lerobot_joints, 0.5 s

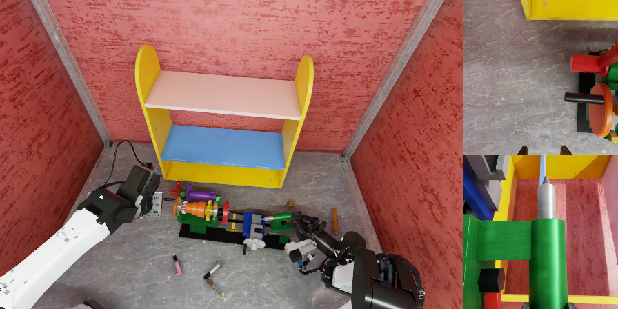R joints -17 94 13 78 -64 -93, 315 -244 155, 68 73 -3, 2 3 100, 26. L joints -26 75 69 -53 -18 -22, 312 209 221, 58 6 -81, 3 -100 -4, 22. Camera -60 -33 882, 66 0 -75, 4 -100 3
{"right_j1.pos": -17.1, "right_j2.pos": 93.9, "right_j3.pos": 13.0, "right_j4.pos": 77.8, "right_j5.pos": -64.0, "right_j6.pos": -92.7, "right_grip.pos": 28, "left_j1.pos": -25.9, "left_j2.pos": 74.5, "left_j3.pos": 68.8, "left_j4.pos": -52.7, "left_j5.pos": -17.7, "left_j6.pos": -22.2, "left_grip.pos": 24}

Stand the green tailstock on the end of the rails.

{"right_j1.pos": -11.6, "right_j2.pos": 88.2, "right_j3.pos": 6.3, "right_j4.pos": 80.1, "right_j5.pos": -44.9, "right_j6.pos": -90.8, "right_grip.pos": 0, "left_j1.pos": -25.9, "left_j2.pos": 74.5, "left_j3.pos": 68.8, "left_j4.pos": -52.7, "left_j5.pos": -17.7, "left_j6.pos": -22.2, "left_grip.pos": 24}
